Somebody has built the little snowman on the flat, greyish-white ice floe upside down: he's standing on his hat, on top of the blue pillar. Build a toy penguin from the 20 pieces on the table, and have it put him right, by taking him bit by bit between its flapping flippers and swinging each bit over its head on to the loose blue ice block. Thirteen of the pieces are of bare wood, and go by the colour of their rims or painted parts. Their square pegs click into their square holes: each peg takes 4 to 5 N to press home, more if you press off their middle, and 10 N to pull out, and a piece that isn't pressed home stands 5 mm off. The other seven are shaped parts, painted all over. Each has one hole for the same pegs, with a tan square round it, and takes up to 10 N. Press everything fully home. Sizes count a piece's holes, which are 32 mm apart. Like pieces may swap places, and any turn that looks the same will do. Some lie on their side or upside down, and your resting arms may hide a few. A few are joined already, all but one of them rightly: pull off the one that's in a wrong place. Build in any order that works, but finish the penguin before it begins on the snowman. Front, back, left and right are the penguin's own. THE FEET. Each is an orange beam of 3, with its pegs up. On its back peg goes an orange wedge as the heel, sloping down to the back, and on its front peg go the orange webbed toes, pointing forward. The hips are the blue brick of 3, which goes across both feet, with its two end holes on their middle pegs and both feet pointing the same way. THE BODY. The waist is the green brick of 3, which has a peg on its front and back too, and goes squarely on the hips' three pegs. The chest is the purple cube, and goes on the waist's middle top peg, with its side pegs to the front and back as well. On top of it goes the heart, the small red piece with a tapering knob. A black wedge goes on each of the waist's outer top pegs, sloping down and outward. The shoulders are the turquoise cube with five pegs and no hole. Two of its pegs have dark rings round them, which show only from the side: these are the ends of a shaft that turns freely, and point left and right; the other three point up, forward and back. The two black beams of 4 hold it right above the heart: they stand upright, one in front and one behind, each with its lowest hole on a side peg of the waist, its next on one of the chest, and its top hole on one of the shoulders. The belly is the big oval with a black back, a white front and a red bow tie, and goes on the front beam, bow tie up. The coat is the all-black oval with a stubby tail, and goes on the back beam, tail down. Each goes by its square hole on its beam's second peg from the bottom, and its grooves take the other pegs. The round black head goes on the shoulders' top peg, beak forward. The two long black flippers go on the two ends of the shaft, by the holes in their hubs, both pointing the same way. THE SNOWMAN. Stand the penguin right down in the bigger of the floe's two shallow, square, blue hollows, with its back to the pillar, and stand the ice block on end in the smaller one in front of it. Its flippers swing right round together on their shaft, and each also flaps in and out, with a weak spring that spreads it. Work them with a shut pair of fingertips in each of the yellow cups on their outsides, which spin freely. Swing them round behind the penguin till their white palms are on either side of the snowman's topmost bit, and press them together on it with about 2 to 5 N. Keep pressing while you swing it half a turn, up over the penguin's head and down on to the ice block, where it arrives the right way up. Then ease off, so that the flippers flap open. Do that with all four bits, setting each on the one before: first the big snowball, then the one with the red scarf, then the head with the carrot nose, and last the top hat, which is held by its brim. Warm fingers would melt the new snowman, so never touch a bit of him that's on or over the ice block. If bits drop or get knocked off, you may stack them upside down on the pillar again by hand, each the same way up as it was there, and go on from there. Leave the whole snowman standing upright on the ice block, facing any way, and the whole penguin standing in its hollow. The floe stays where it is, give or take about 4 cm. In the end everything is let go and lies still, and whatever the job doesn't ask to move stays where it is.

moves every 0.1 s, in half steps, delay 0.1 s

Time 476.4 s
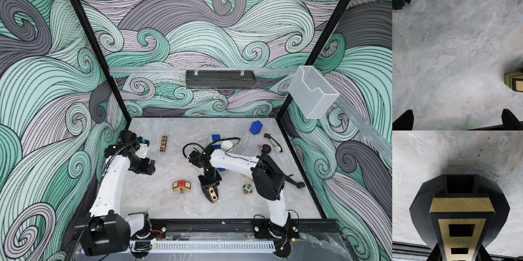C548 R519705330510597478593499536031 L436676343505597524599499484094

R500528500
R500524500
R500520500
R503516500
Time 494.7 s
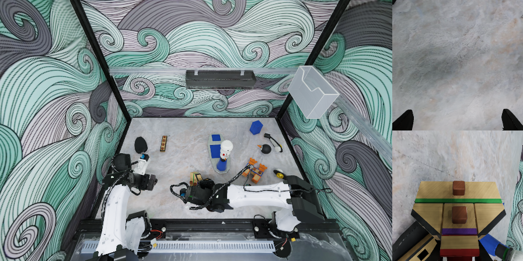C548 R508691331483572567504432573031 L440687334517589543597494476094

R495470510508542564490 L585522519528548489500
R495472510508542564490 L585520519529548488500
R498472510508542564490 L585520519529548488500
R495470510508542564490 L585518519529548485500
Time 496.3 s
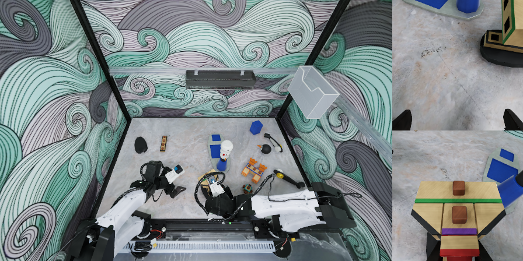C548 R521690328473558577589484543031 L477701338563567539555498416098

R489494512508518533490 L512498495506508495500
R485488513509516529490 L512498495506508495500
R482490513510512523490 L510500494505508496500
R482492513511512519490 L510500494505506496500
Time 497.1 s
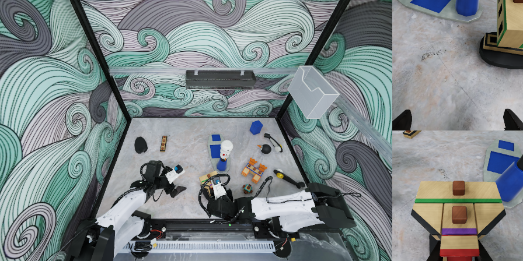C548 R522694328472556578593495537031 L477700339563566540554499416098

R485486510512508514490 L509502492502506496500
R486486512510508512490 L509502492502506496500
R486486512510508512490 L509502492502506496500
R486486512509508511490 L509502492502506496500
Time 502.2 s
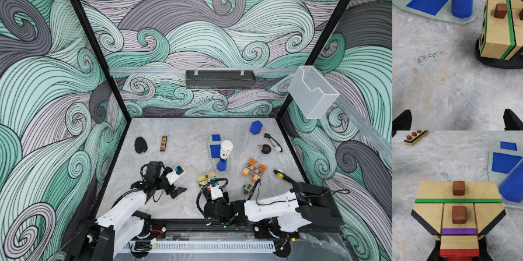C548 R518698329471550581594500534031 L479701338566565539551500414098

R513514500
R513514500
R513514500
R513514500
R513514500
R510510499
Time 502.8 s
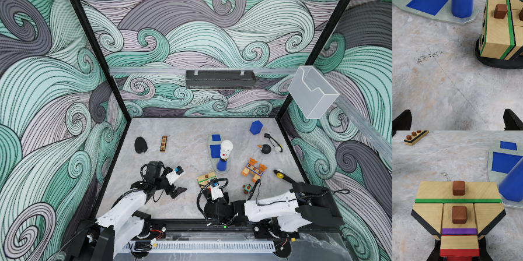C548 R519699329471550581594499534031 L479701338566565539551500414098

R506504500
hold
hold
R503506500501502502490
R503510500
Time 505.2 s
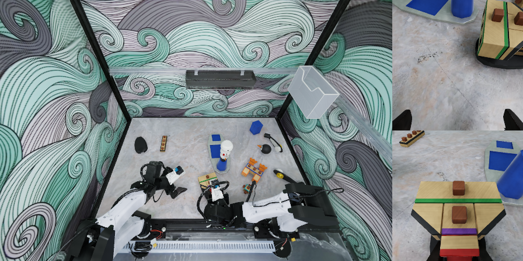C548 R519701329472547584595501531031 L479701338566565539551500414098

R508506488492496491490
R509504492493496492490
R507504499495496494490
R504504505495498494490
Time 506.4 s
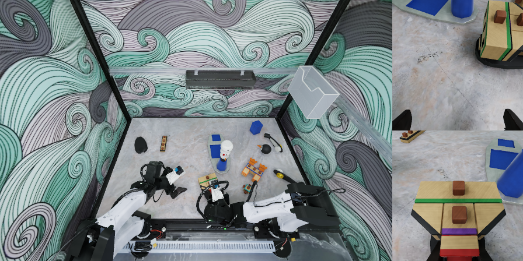C548 R519701328472549582595499532031 L479701338566565539551500414098

R510506505
R505506509496498495490
R495506507496498495490
R489506502
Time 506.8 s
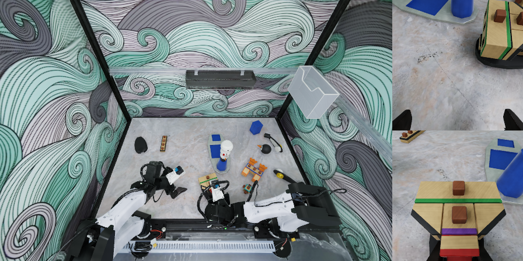C548 R520701329472549582595499533031 L479701338566565539551500414098

R489506494
R488506486
R490506485
R495508491
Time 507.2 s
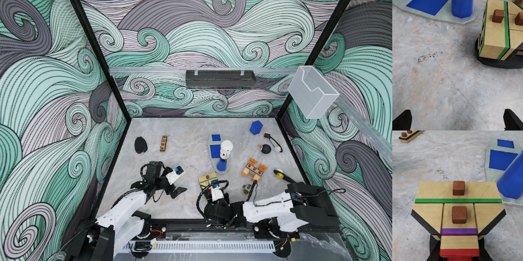C548 R519701329473549583595498532031 L479701338566565539551500414098

R500512497
R503514500
R504514499
R502514496
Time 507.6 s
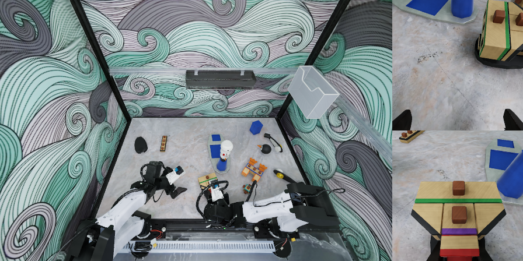C548 R519701329473549583595499532031 L479701338566565539551500414098

R502514496496498495490
R502514496496498495490
R502514496496498495490
R502514496496498495490
R502514496496498495490
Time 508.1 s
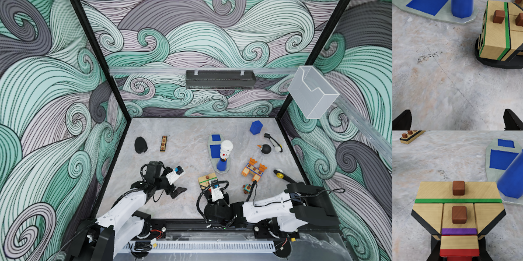C548 R519701329472549583595499532031 L479701338566565539551500414098

R503512497496498495490
hold
R502504499
R502504499
R502504499
R502504499
R502504499
R502504499
R500504497
R502504499
hold
R500504497497498497518 L494498500497496503500
R502504499497498497518 L489496502494494502500
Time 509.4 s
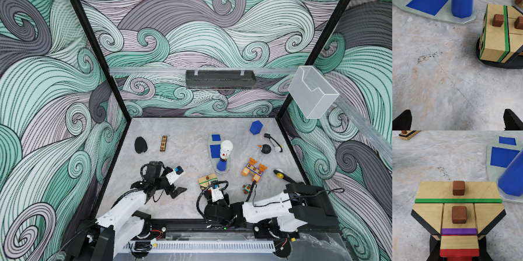C548 R519703328472550582594499533031 L479701338566565539551500414098

R503494492497498497516 L474488504490486506500
R505482488 L464480507487478509500
R507462478 L446466515485468513500
R505442469502502506500 L435462514479460516500
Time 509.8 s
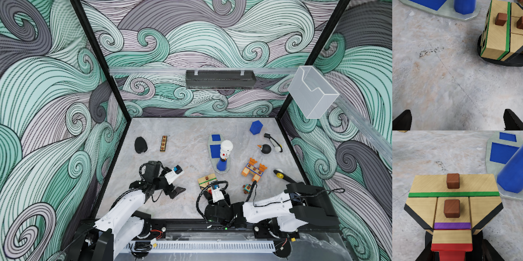C548 R521704327474553580594495534047 L476699338563568539555497417098

R502432469502502506500 L424466510472456519500
R503430476504504505500 L420472503467454520500
R508438491505504493500 L416474498466452522500
R509444498504500486500 L417476495463452521500
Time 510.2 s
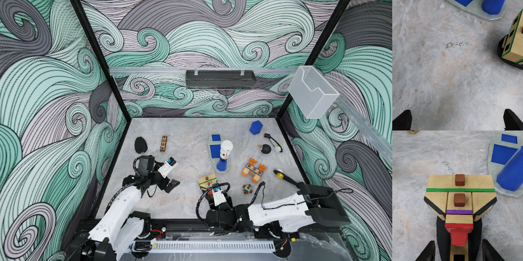C548 R521697322471555578593496537047 L467691341549575544571495429098

R505446506503494476500 L415476494463452521500
R502446511501488467500 L415476494463452521500
R499450514497482460500 L414474492463452521500
R497456515493478456500 L416472491463452521500
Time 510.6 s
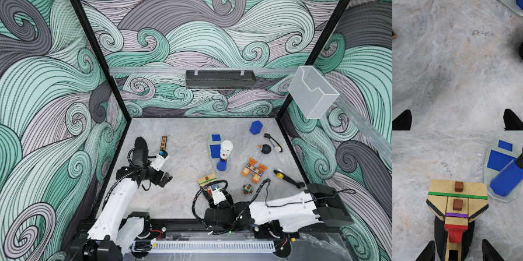C548 R522691322476559577591485540047 L456685342533585542585493447098

R499462514491474453495 L416470491463454521500
R498468513489472451495 L414470490463454521500
R496476511487470451500 L420474487467458520500
R498484510487468451500 L429476485470462518500
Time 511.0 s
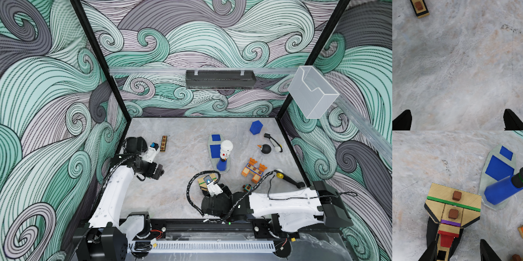C548 R521686325481567572581470550043 L445679344517592534594495468098

R498488510484466453500 L446484481476470515500
R498488510482464455500 L457488484479476513500
R495488510482462458495 L470494484484484509500
R494488508480462459495 L478496487490488506500
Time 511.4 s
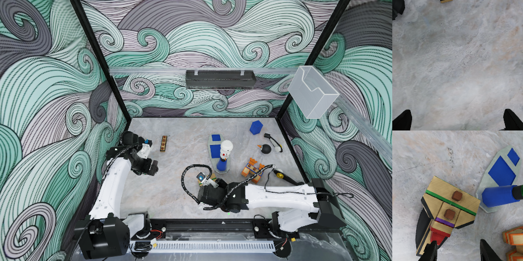C548 R521684327488577563565458564042 L439676344508596527598498480098

R494488508479460460500 L484496490492492507500
R492488509477460461500 L486496493494492505500
R495488510476458466500 L486496493495494504500
R497488508474458467500 L488494495495494504500
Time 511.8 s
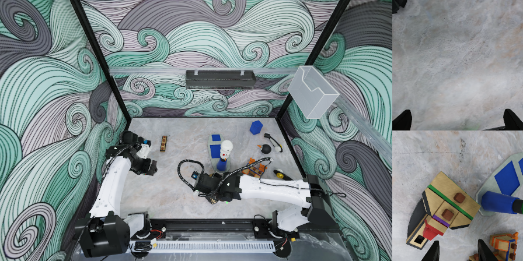C548 R520683330493584554547455576038 L438676343507597525598498482098

R497488508474456470494 L488494495495494504500
R494486508472456471494 L489494496497494505500
R494488505469454474495 L487494498497494505500
R494490505469454477500 L487494498497494505500
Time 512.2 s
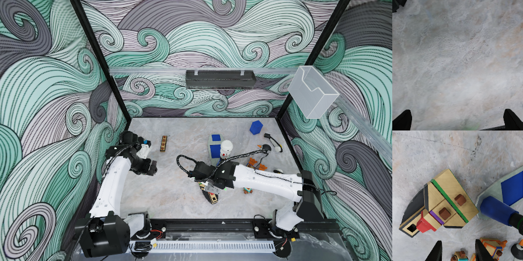C548 R519682333498592540523461589032 L438676343507597525598498482098

R495494504467452481500 L487494498498494504500
R497498503466452482500 L490494498498496504500
R497504503466450485500 L490494498497496503500
R495508504464450489500 L490494498497496503500
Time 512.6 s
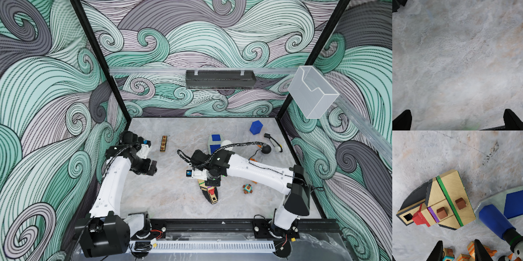C548 R517681336500596526501474596031 L438677343506597525598498482098

R494512502465450493500 L490494498497496503500
R493512501465452496500 L490494498498496504500
R492516497472460498500 L490494498498496504500
R493516492479470500500 L490496498497496503500
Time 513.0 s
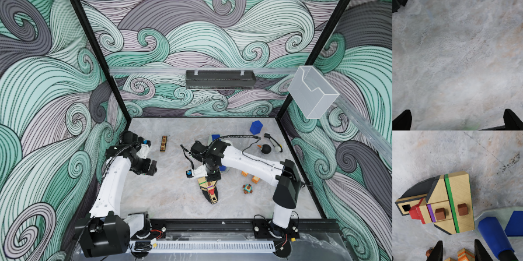C548 R517684339501599512482488598031 L438676343506597525598498482098

R495516491484478500500 L490496498497496503500
R496512493489486502500 L490496498497496503500
R498514494490492501500 L492496497
R498518494493494501500 L492496497
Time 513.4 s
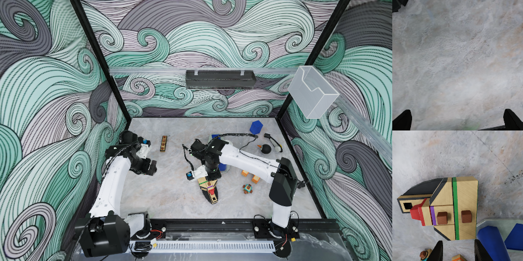C548 R517687339500600505470495595031 L438676343506597525598498483098

R496524495494496500500 L493498498
R496522495494496500500 L493498498
R495514497 L493498498
R495510497 L493498498
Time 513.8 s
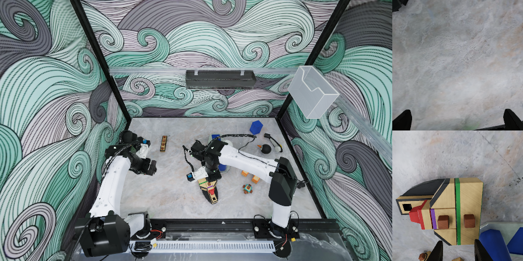C548 R517689339500600504469497595031 L437676343506597524599498483098

R496506498 L493498498
R497506497 L493498498
R497506497 L494500500
R497506497
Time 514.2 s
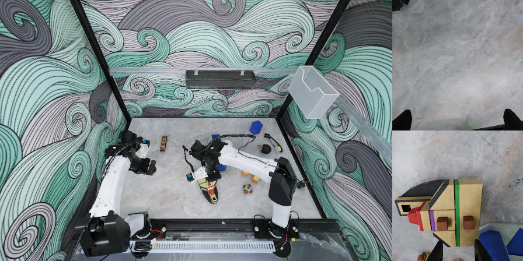C548 R517689339500600504469496595031 L437676343505597524599499484098

R497506497
R497506497
R497504497
hold
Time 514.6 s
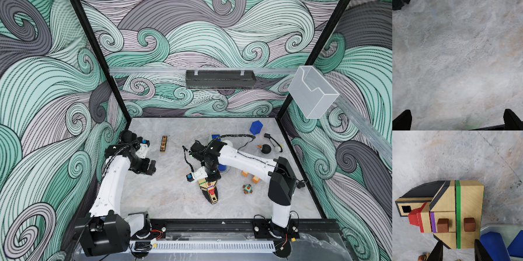C548 R516690339500600502468498595031 L437676343505597524599499484098

hold
hold
hold
hold
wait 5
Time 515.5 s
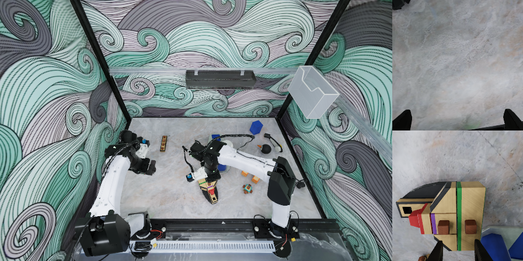C548 R516690339500600502468498595031 L437676343505597524599499484098

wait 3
R499506498
R497512497
R496518495
R496524495
R499530493
R502534493499500496500
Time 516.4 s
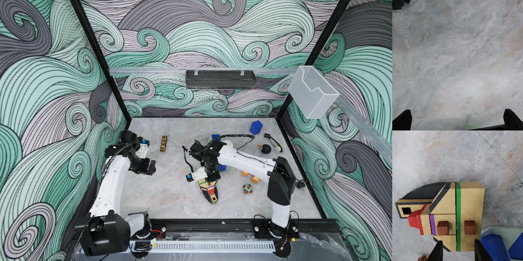C548 R516691339500600502468498595031 L437676343505597524599499484098

R505538493496500493500
R506540492495502491500
R509544489494502490500
R514554485491500487500
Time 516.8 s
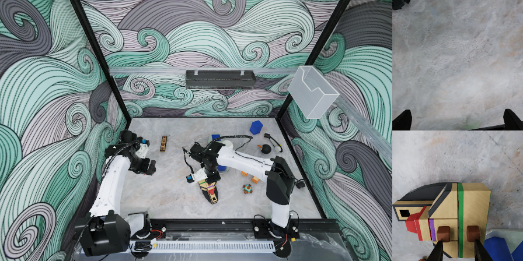C548 R517693338501600501468500595031 L437676343505597524599499484098

R518566484490500482500
R521576482487500479500
R524582479486502478500
R524586476483500478500
R520578475484500479500
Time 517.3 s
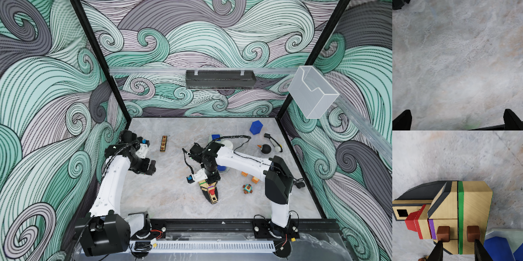C548 R517695339504600501468500595031 L437676343505597524599499484098

R520578475484500479500
R522578476484502479500
R520578477486500481500
R520578477487500482500
R519578476486500483500
R519578476486500483500
R517576477484500485500
R517576477483500483500
R519576476481500482500
R519578476484500482500
R519578476484500482500
R517570477486500483500
R514564480488500486500
R510548484492500491500
R504534486493500495500
R499520490497500500500
R493506492500500506500
R490490495501500507500
R489474496502500509500
R489466496502500509500
R490460498502500509500
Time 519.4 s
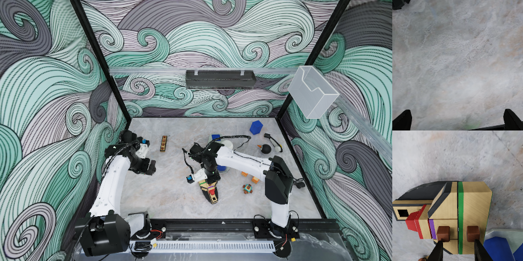C548 R517694339503600501468500595031 L437676343505597524599499484098

R496466495
R500476494
R502482493
R500484494
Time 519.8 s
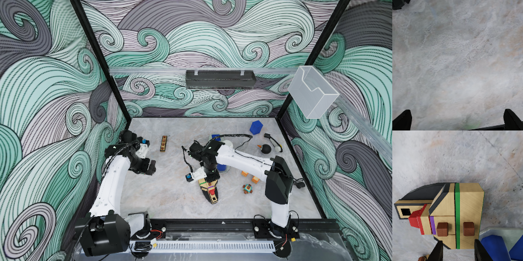C548 R516691339502600501468500595031 L437676343505597524599499484098

R500484494
R499484496
R499482496
R499484496
R499482496
R499482496
R499484496
R498484494
R499482496
R499472496
R499462496
R505454493504506505500
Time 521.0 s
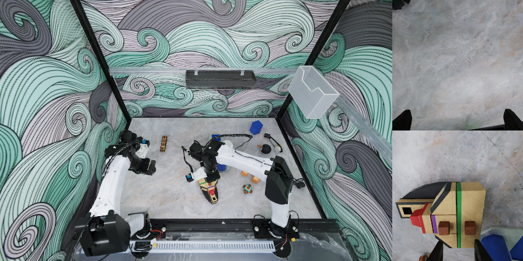C548 R516691339502600500468500595031 L437676343505597524599499484098

R512452490504510502500
R534464481504522502500
R550470475507534502500
R565480471508546501500
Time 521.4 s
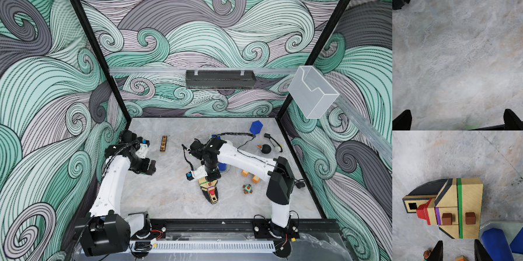C548 R518687337502600500473500596031 L437676343505597524599499484098

R567490471510554502500
R565498478513558502507
R564502482514560501507
R556500488515562503507
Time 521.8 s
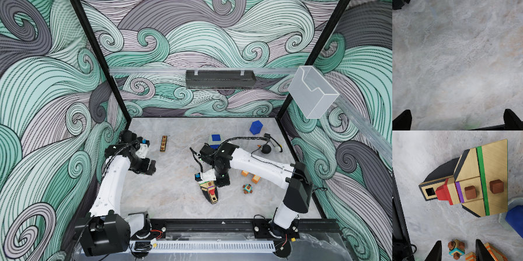C548 R529686331504600500495500600035 L437676343505597524599499484098

R552500492515562503500
R547502496515562503505
R543504500517562501500
R538504501517562501505
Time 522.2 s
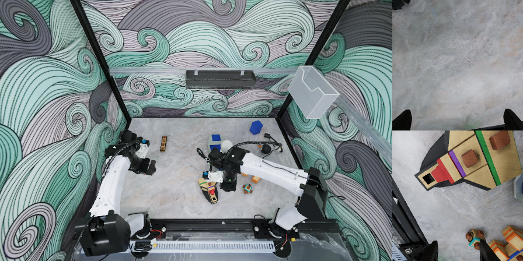C548 R537687327504600502523497597042 L437676343505597524599499484098

R537504503518562503500
R538504504518562503505
R536504505518562503500
R535506507518562503505
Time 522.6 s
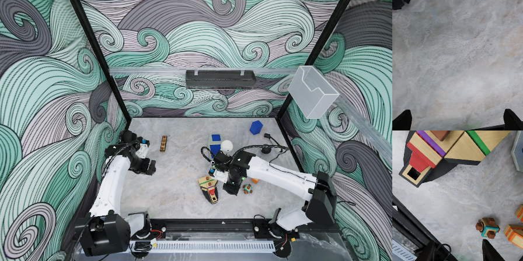C548 R543688325506600504548493587048 L437676343505597524599499484098

R536506505518562503500
R538506507518562503505
R538506507520564504500
R538506507520564504505
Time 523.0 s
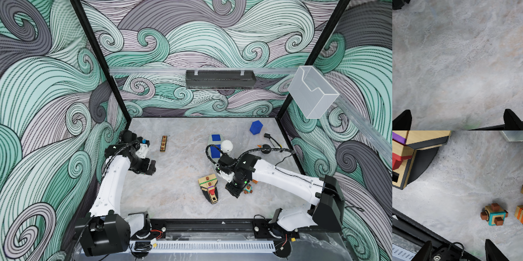C548 R548689324507600506571490570054 L437676343505597524599499484098

R536506505520562504500
R536506505520562501505
R538508507520562501500
R538508507520562501505
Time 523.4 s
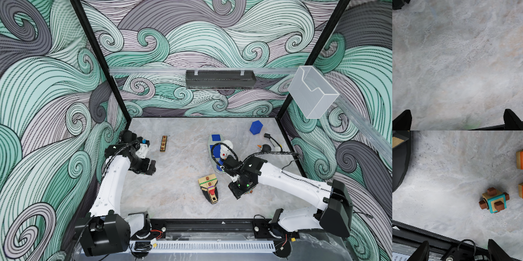C548 R553690323509599508587489547060 L437676343505597524599499484098

R541508507521562503500
R538506507521562503506
R538508507521562503500
R536508508523562502505
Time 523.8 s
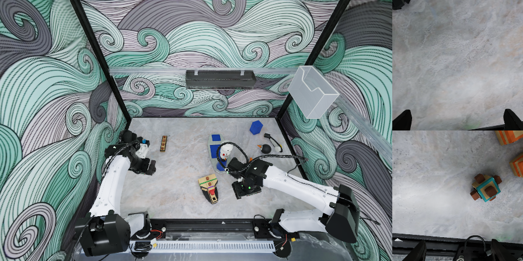C548 R558691321510599509597488521067 L437676343505597524599499484098

R538510510523562502500
R534508515524562503505
R531508521524562503500
R525508529524562503505
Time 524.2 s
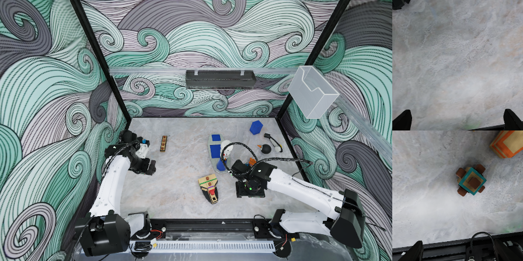C548 R562693321512599511599489492073 L437676343505597524599499484098

R522510534523560502500
R520510538523560502500
R520512538523560502500
R520514538521558500500
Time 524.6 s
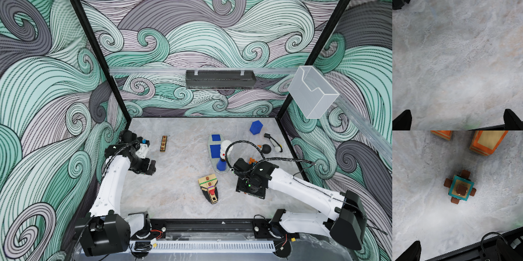C548 R564693324512598513593493464077 L437676343505597524599499484098

R520516538523556499500
R520522535520542499500
R518526530519530497500
R517526525516520497500
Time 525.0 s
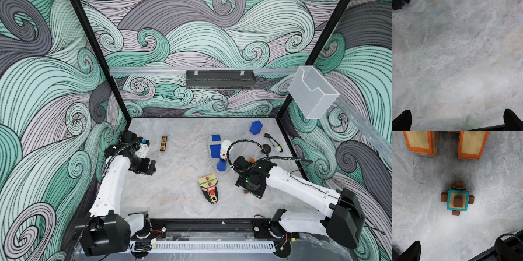C548 R564695327514598514583496445077 L437676343505597524599499484098

R514522522515514495500
R514520522513512494500
R514520519512508495500
R516522518512506495500
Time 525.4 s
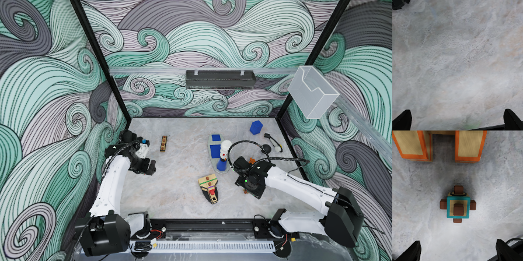C548 R565699328514598515579498439077 L437676343505597524599499484098

R517520517512506495500
R515514514510504494500
R513508515510502494500
R513506512510502494500
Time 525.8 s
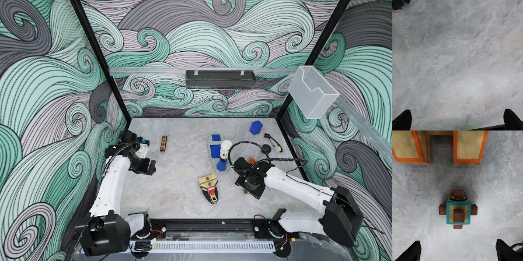C548 R566701329514598515578499438077 L437676343505597524599499484098

R513504512510502494500
R513504509509502492500
R515504508509502492500
R516504510509502492500
R515504511509502492500
R515504508509502492500
R513504509509502492500
R515504511509502492500
R516504510509502492500
R515504511509502492500
R516514513510502494500
R519524516510502494500
